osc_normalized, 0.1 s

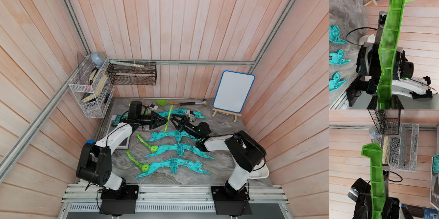R 352 11 247, 53 83 18, 11 15 -98, 36. L 315 57 262, 8 -98 -20, 4 -20 98, 15. Camera -128 67 886, 65 -1 -76, 0 -100 1

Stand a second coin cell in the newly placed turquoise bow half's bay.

[-0.012, -0.024, -0.038, -0.076, 0.022, 0.015, -0.29, 0.009, 0.030, -0.035, 0.079, 0.034, 0.050, 1.00]
